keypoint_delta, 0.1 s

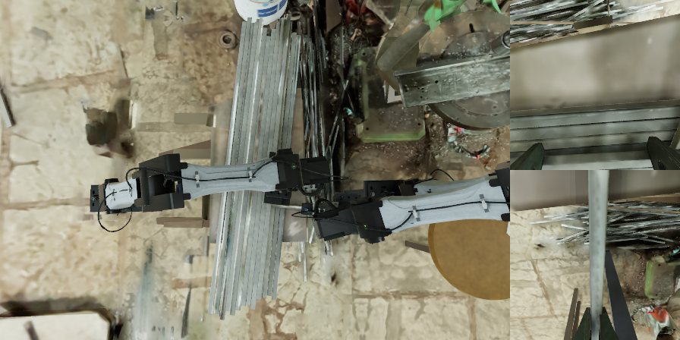R 217 835 -42, 1 100 1, 9 -1 100, 8. L 45 831 47, -2 100 -1, -12 -1 -99, 90. Camera 1363, -2 100 9, 100 2 0

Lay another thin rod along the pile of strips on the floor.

R538502487508499504508500488 L500505501500501498503499507
